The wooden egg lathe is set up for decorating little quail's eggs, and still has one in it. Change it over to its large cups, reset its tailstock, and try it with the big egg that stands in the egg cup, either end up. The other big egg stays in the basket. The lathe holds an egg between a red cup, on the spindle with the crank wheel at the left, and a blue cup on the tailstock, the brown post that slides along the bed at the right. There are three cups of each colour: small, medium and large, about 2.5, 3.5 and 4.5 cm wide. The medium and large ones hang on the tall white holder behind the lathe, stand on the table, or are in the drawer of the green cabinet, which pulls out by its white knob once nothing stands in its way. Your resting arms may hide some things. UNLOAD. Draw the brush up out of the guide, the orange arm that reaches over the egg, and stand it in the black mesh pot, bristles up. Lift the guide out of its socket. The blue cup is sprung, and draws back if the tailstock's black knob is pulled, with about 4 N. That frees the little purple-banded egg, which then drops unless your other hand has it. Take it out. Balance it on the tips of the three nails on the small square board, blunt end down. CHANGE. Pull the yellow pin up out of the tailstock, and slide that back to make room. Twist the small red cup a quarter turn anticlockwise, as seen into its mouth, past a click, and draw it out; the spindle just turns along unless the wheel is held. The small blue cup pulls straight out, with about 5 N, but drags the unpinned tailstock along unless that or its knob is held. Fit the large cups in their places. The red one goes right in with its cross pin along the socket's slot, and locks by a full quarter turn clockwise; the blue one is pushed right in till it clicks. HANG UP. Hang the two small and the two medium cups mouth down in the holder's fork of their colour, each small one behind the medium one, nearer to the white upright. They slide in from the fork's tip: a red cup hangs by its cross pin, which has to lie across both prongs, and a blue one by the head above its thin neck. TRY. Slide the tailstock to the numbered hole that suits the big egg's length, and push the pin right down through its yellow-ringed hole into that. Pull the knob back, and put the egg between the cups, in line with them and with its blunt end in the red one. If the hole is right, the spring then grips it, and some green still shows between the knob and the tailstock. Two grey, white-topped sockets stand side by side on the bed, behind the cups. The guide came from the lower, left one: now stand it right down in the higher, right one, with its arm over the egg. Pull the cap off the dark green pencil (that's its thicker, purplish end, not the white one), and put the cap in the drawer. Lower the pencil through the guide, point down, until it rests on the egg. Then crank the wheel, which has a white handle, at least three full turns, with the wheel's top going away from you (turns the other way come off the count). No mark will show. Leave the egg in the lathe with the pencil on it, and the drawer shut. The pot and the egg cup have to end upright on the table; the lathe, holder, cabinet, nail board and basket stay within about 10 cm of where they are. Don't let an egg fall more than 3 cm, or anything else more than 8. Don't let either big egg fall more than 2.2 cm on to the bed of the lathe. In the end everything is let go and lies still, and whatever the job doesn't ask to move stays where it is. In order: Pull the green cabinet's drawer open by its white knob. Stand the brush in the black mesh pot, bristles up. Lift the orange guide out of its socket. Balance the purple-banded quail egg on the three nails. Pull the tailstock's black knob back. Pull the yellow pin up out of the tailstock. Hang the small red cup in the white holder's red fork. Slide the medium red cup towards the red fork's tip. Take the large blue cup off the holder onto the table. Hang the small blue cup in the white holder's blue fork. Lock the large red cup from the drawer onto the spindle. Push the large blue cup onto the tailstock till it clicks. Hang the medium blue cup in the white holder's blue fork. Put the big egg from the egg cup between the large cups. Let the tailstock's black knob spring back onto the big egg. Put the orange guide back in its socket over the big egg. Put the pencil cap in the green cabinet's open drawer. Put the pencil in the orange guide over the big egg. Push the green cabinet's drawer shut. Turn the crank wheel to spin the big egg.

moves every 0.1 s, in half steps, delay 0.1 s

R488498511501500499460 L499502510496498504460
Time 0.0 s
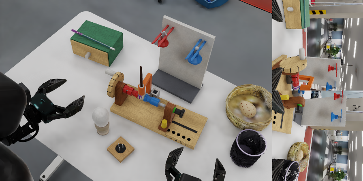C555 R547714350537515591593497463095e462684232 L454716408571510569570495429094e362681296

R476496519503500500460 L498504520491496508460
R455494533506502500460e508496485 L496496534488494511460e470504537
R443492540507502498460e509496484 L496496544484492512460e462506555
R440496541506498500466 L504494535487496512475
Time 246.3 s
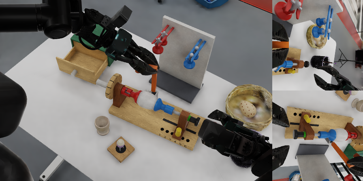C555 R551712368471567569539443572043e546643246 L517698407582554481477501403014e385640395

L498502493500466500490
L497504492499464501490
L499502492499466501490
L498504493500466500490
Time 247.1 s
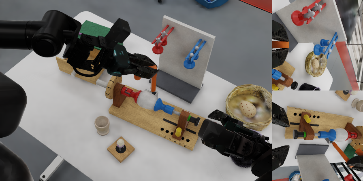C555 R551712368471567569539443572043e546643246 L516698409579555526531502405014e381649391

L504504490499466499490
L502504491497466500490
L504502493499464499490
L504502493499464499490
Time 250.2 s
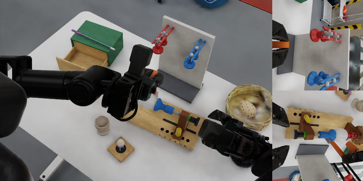C555 R551712368471567569539443572043e546643246 L515703410539554575589501454014e405670373

L500516500
L500516500
L500512500
L500512500
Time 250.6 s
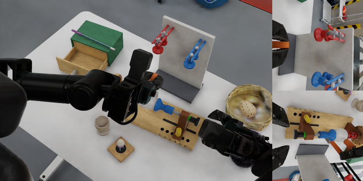C555 R551712368471567569539443572043e546643246 L515707409539553575588502453014e405670372

L500514500
L499510501
L499508501
L500500500
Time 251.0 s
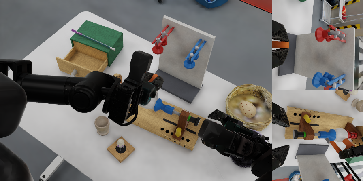C555 R551712368471567569539443572043e546643246 L515707410539553576589501454014e405671371

hold
hold
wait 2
L500500500500500500515
L500500500500500500515
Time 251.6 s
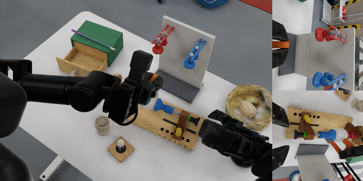C555 R551712368471567569539443572043e546643246 L515707410539553575589501454018e405671371

L500500500501500499513
L499500501501500499506
hold
hold
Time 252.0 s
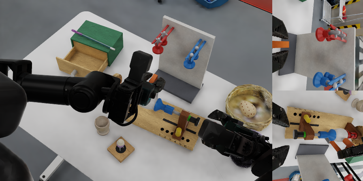C555 R551712368471567569539443572043e546643246 L515707410539553575588501453027e405671371

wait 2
L500498500
hold
L494490489
L489482479
L480472474499504504494
L470466476499508507494
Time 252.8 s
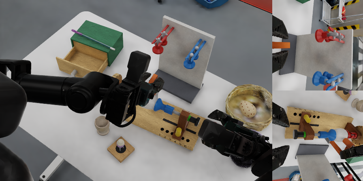C555 R551712368471567569539443572043e546643246 L513705406539554575588502453027e402670373

L459466507501516511495
L454472531498522517500e446474540
L443480559500522521500e442464545
L451482558500526518500
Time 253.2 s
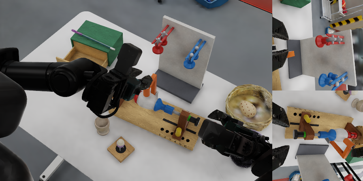C555 R551712368471567569539443572043e546643246 L504701409543560568579511440022e394666379

L466486545501518514500
L466484545501516514500
L460490545498524517500
L463484550501516514500
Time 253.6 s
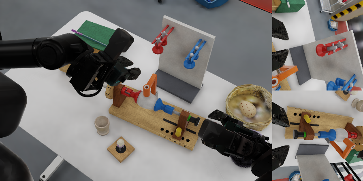C555 R551712368471567569539443572043e546643246 L496701417546566559566520428022e386657386

L465484546501516514500
L459492546500524518500
L461490551501514514500
L463488548501516514500
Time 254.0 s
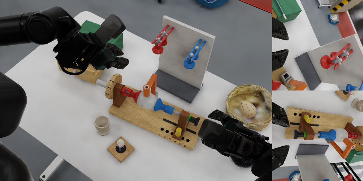C555 R551712368471567569539443572043e546643246 L488699426545571554554526420022e380648392

L457494545498524520500
L461488551502514515500
L465490546501516514500
L456500547498524520500
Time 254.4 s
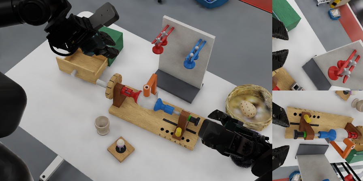C555 R551712368471567569539443572043e546643246 L481699432545577545537529412022e377640395

L459492549501514517500
L464496543500516516500
L459508546498524520500
L459504546502516515500
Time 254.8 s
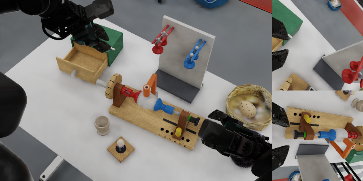C555 R551712368471567569539443572043e546643246 L473700442541583537519532407022e375632396

L461506541502516515500
L456512547498522520500
L462508543500516516500
L460508545501516517500
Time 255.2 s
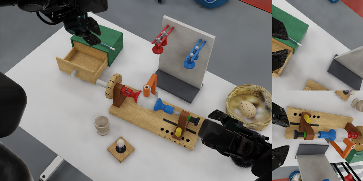C555 R551712368471567569539443572043e546643246 L466702449536588532504533406022e373626398

L456512547498524520500
L460508542501516517500
L457510545501514517500
L456512547500524518500
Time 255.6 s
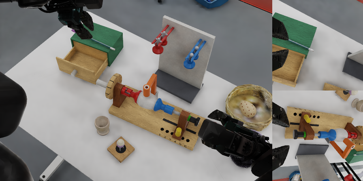C555 R551712368471567569539443572043e546643246 L459705456529592526485531406022e373621398

L462508543500516516500
L460510542500516516500
L460512548500524518500e517504502
L460510542500516516500e513506501
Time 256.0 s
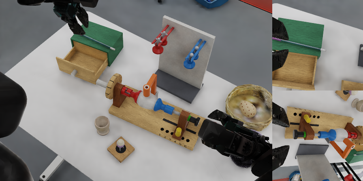C555 R551712368471567569539443572043e546643246 L449707466521596521465527410022e376620399

L465516536498512514500
L470516534500516516500
L467516537501514514500
L479518527501510508500
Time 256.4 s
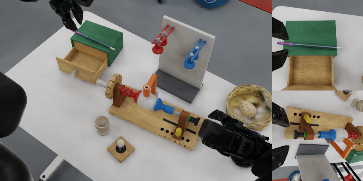C555 R551712368471567569539443572043e546643246 L444710472514597519454523414022e379621399

L487522518500506506500
L491524510499504504500
L493518507
L493514507500502503500
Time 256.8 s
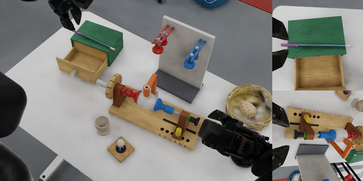C555 R551712368471567569539443572043e546643246 L441714474512598518450521416022e382623399

L498514506
L503516503
L503516503
L503512500
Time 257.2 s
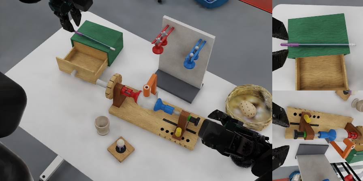C555 R551712368471567569539443572043e546643246 L441717475511598518450521416022e383624399

L501506501
hold
hold
L504500498
